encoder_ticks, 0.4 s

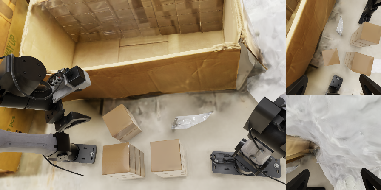R joints -40 88 109 -88 -17 -37, 273 -470 318, 48 0 -88, 0 -100 0, 92. L joints -69 65 97 -91 -2 -3, 85 115 339, 22 -46 -86, -91 -43 -1, 92. Camera -115 -204 853, 38 27 -88, 10 -96 -25
1592,3050,3291,1046,1853,1632,92,1266,2790,3156,1011,2030,2014,92

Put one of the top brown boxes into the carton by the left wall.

1592,3050,3291,1046,1853,1632,92,1104,2804,3106,1027,2052,2040,92
